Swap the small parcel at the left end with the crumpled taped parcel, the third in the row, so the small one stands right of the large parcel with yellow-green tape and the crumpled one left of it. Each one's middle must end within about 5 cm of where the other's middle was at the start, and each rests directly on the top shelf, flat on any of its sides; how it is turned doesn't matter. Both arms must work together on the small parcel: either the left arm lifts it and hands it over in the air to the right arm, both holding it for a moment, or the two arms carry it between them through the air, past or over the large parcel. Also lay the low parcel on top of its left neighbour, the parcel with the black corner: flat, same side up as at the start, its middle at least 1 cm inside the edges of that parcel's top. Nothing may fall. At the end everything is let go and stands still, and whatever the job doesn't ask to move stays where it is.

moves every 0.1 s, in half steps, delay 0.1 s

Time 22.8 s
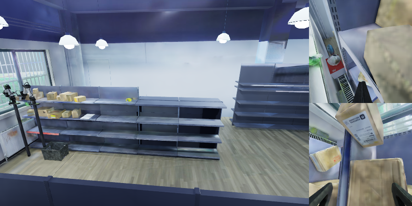C517 R000738999445540573504413550093 L000747999561537570577493436000

R509516505506506499500 L509482494505498483500
R509516505506506499500 L509480494505496481500
R511518504506506499500 L511482494503496481500
R511518506506506499500 L511482494503496481500
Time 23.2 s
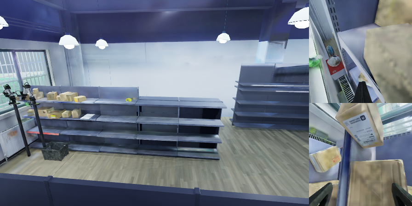C517 R000738999444539574504413549093 L000746999562536570576494436000

R513518506504506497500 L512486496501496484500
R509512505 L510492496500498488500
R505502503 L506496497498498490500
L505502495497498494500
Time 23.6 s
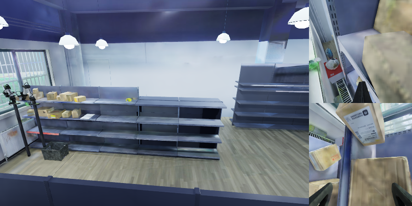C517 R000740999447538576504412547093 L000744999563531571576490436000

L502504498
L502504498
L500504498
hold
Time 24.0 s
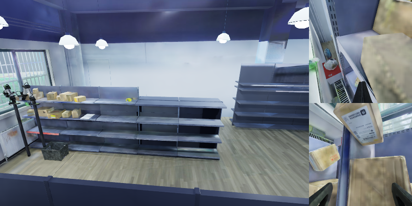C517 R000740999447537576505412547093 L000744999564531571576488436000

hold
hold
L496500501
L496500501
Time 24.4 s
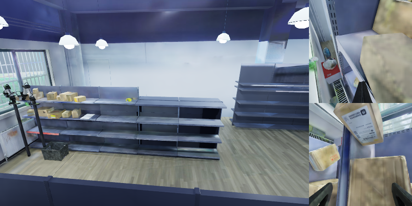C517 R000740999447537576505412547093 L000745999564531571576487437000

hold
hold
hold
hold
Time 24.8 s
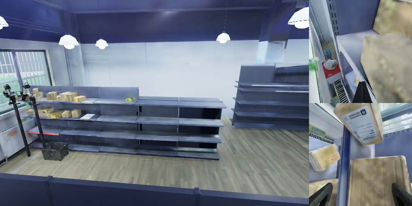C517 R000740999447537576505412547093 L000745999563531571577488437000

R480506513504502497460 L505498493500498502500
R458508527508504499460 L510498486500496500500
R438504542512508500460 L511494482500492502500
R425484550517510503470 L506480485505490505500
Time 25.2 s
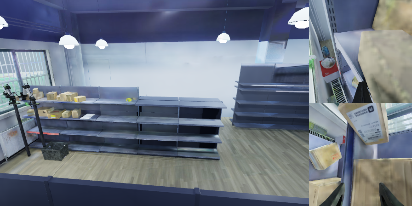C517 R000745999449539576502412547049 L000748999563530571577484438000

R423472553519510507480 L499472494507494509500
R427472552519510505494 L493472505508496511500
R431480551519510503500 L491476509507498509500
R431484551519510503500 L493478507505500507500
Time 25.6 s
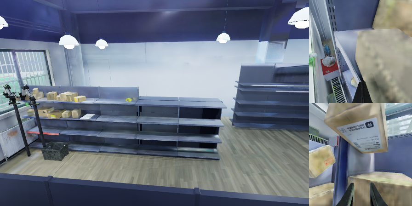C517 R000746999452533581504408540024 L000747999560531573579485441000

R453482538514508502500 L493478507505500505500
R459482535512508502500 L495476507505500505500
R461480533512508502500 L495478507505500505500
R455482536513508504500 L495482505505500505500
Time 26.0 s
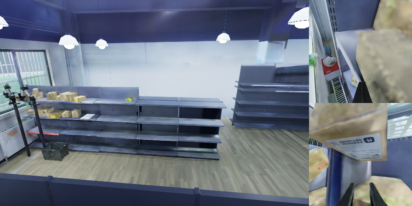C517 R000746999454528584505406534024 L000745999560531574580487441000

R470486525510506500500 L497490505
R477490520508506499500
R477486520508506501500
R473484521507506503500
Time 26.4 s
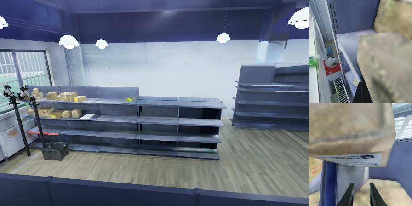C517 R000746999456525586505405530024 L000744999559531574580488441000

R475488520506506501500
R479490518506506499500
R479492518506504499500
R480494515504504497500
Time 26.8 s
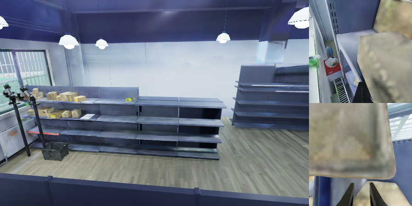C517 R000746999457522587507404528024 L000744999559531574580489441000

R484496513
R487494510
R491494507
R493494507
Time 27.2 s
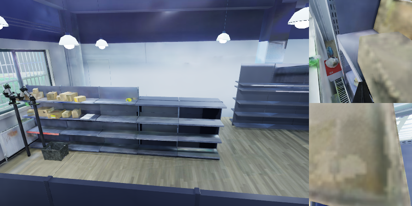C517 R000746999457522588507404527024 L000744999559531574580489441000

R495494505
R495494507
R495494505
R496496503
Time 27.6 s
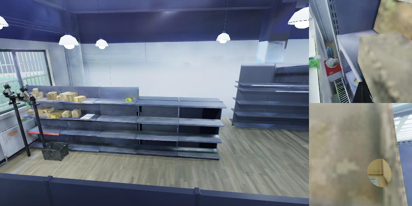C517 R000745999458522588507404527024 L000744999559531574580489441000

hold
hold
hold
hold
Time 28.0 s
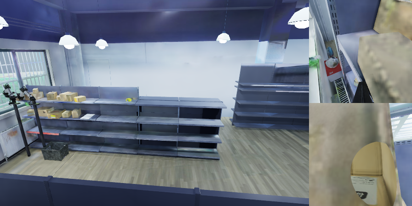C517 R000745999458522588506404527024 L000744999559531574580489441000

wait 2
R492498503500494502500 L517502489500494500500
R485498508502488502500 L533502481500488500500
R474492500501482504500 L543502477497490494500
R464482490501478508500 L533492489497494492500
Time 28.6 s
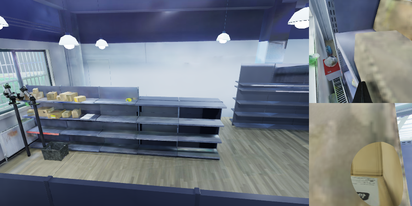C517 R000746999458522588505404526024 L000745999557531576582487444000

R452474479500472514500 L528494496494500489500
R446466476501470516500 L541500491491504483500
R443458475503470520500 L547498490491504481500
R441448473504468524500 L551498490491506479500
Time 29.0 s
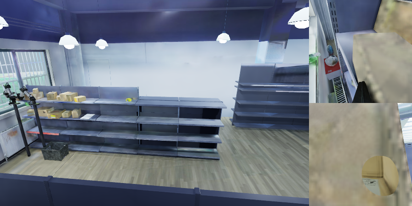C517 R000746999456522587504404526024 L000745999556531577583486446000

R441436475506470525500 L549492490493506479500
R439426475506470527500 L549488492495506481500
R442414477507470529500 L549476492495506481500
R442400477507470529500 L547466492495506481500
R441384475507470529500 L547448492497506480500
R443370475507470529500 L547432492495506481500
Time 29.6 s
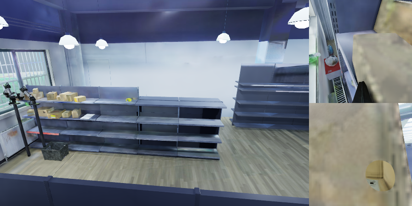C517 R000745999456522587504404526024 L000743999555531577583487446000

R443370475507470529500 L547440492495506479500
R451338469506472527500 L553416488495506479500
R451340469506472527500 L553436488494506477500
R451344469507472529500 L553450488494506477500
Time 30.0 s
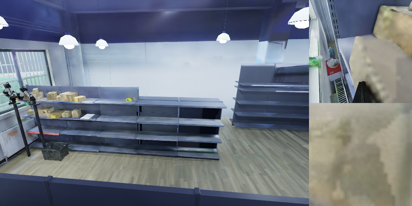C517 R000742999456523587503404527024 L000735999555531578583489446000

R449362470507472531500 L551470490492506477500
R456344465507472529500 L556446485492506477500
R456348465507472529500 L554448485492506477500
R456348466507472531500 L552452486492506477500
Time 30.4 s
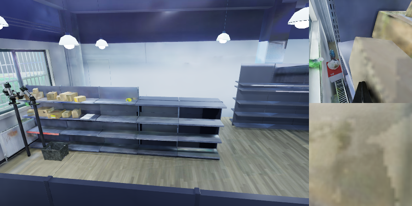C517 R000738999456524587502404527024 L000730999555530578583489446000

R454362467507472533500 L552470486490506477500
R461346462507472531500 L558448481490506475500
R461352462507472529500 L556452481490506475500
R460354462507472531500 L556456483490506477500
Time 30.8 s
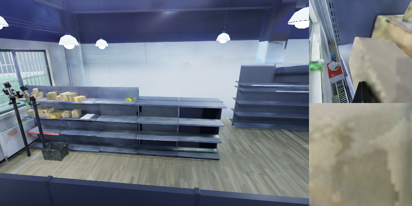C517 R000733999456524587502404527024 L000725999555530578583489446000

R465336457507474531500 L559434478490506477500
R465352457507474529500 L557450479490506477500
R463360457507474529500 L558456481488506476500
R470342454507474529500 L563436476490508477500
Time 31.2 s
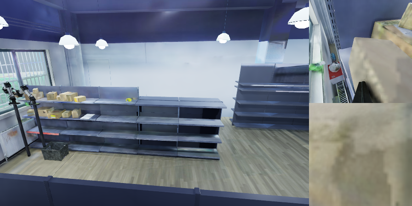C517 R000727999456523587502404527024 L000719999555530578583490445000

R468356454507474529500 L559448478488508476500
R466362455507474531500 L559456478488508478500
R472346450507476531500 L563434476491508479500
R470360452507476529500 L561448476491506479500
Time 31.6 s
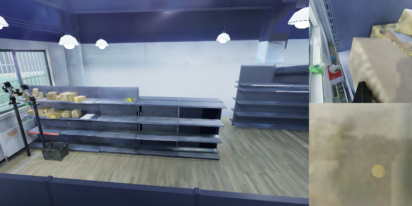C517 R000720999456523587503404527024 L000713999555530578583490445000

R468368452507474529500 L559456478490506477500
R477350447505476530500 L567434473491508479500
R473364448505476530500 L563446476488508478500
R485338442505476530500 L574418470489508480500
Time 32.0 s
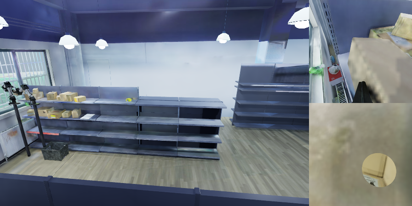C517 R000714999457524587502404527024 L000706999556530577582489444000

R479354447505476530500 L569432473491508481500
R496346440505480530500 L584420466491510481500
R489368445505480530500 L578442471489510480500
R505358441502482528500 L592428467489512480500
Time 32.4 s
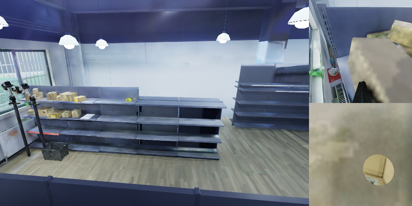C517 R000705999458523588502404526024 L000698999556530577582491444000

R520366436502482528500 L607428463489514480500
R535372430502484526500 L625426458491516481500
R534390432502484526500 L621436458491516483500
R538410433500486524500 L625450456491516481500
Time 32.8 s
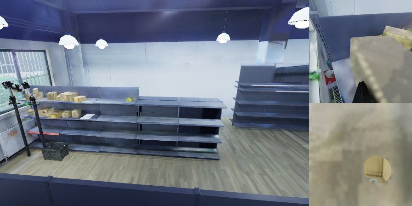C517 R000693999460521589505403525024 L000689999558530576580491441000

R542432433498488523500 L628468453486516478500
R535444438497486521500 L620478454486516476500
R539446437497488521500 L622478452486516476500
R542448435498488523500 L625480448486518476500
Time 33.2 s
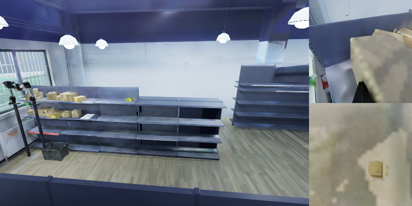C517 R000687999465520592507403524024 L000683999562530573577494437000

R537454439498488523500 L618486451486518476500
R539456439498488523500 L621484448486518476500
R541460441498490523500 L623486446488518476500
R536464444498488523500 L615490449488518476500
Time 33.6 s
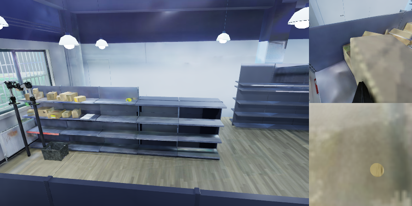C517 R000685999470521593508403524024 L000682999566530569574493433000

R536466446498488525500 L617486447490518477500
R538470447496490525500 L619488447490520477500
R529474451496488525500 L609490448490520477500
R531476453496488525500 L611490446490522477500
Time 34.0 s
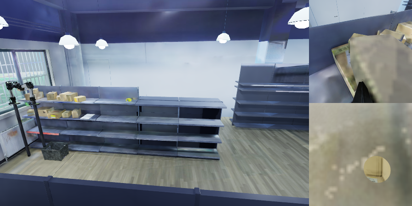C517 R000684999477520595508403522024 L000680999570529565569492428000

R533482454494486525500 L615494443490524477500
R522486458494484525500 L603498447489524480500
R524486460494484525500 L604498443491524481500
R526488459492484528500 L608498442491528481500
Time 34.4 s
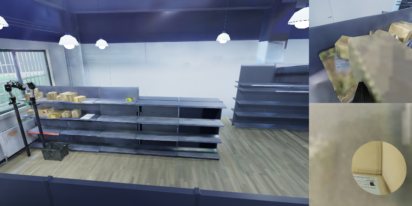C517 R000682999483519597509403521024 L000680999574528561565493424000

R514494463492482526500 L598502444489526482500
R521492464492482528500 L603498445491528483500
R525494466493480530500 L609498446492530485500
R515498469492478528500 L599502448492530485500
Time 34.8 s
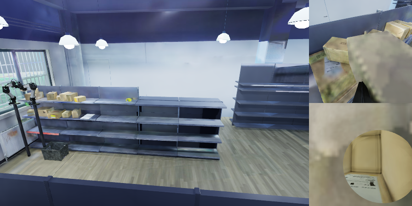C517 R000683999487519597509402520024 L000681999576530558562492422000

R520496473493476530500 L601500449494526485500
R521498478493474530500 L606502453496524486500
R509500480493472530500 L592504457496524486500
R512498488493468530500 L595502461498520486500
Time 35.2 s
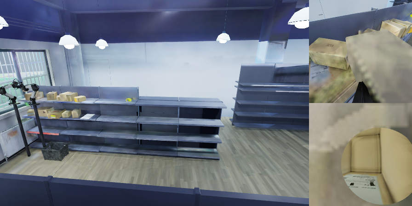C517 R000684999489518598509402519024 L000683999578531554559490420000

R513500492495462529500 L598504466500516486500
R499502492494462527500 L586504468500516488500
R499500492498454527500 L589502472502514488500
R499496496500450526500 L592502481504506487500
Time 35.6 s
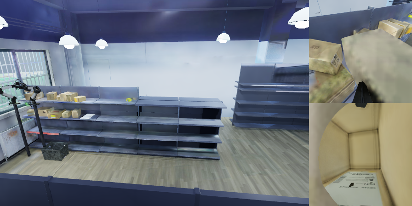C517 R000686999488519597510403520024 L000685999578531555560488421000

R504506501504444524500 L599508484506504487500
R500502502508442523500 L600506490507502483500
R484500499511440518500 L587502496507498481500
R473496496515438518500 L579496498509498478500
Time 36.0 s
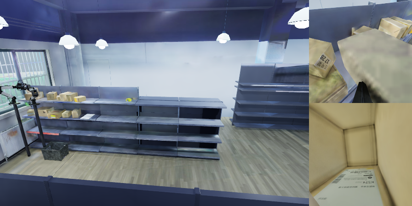C517 R000691999483522596511404525024 L000691999574534557564488424000

R467492495519438517500 L573486499513498478500
R465488493521436517500 L571484501512496476500
R461488496525434514500 L571484503514494475500
R463488496526434512500 L574482504514494473500
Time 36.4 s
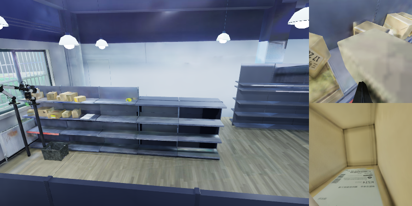C517 R000699999476527593510405530024 L000699999569538561569488429000

R465496499526430512500 L576486508516492471500
R466502503526428510500 L577492510515490469500
R465510508526426510500 L577498514513486470500
R465510508530426507500 L577498514513486470500
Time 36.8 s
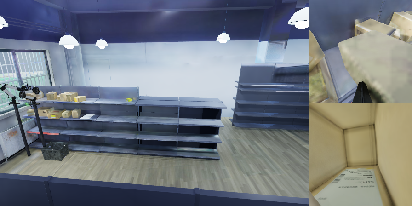C517 R000710999466530589511407535024 L000709999563539568576489436000

R455490497533432507500 L566478510515490467500
R453486497535434507500 L569476511515492465500
R457492499536434508500 L571478513514492463500
R454486491534438509500 L568474507513496466500
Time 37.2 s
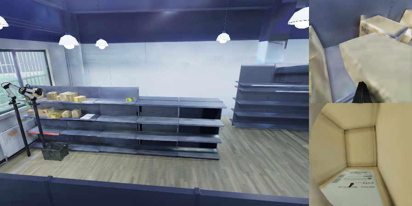C517 R000717999457529586508407535024 L000716999555537574582490444000

R454496491530438509500 L570482509513496468500
R459492494532440509500 L575478514515496465500
R456484489530444511500 L571468511515498465500
R457486497530444513500 L576470516514498463500
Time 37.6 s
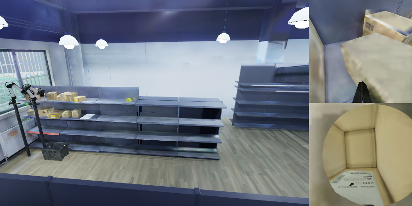C517 R000727999450530582507408538024 L000725999550539577585491449000

R460478506534444513500 L581462524516496461500
R460476502530448513500 L580456520516500461500
R451486486527452514500 L572464509514504461500
R441486471527454514500 L563464502514508461500
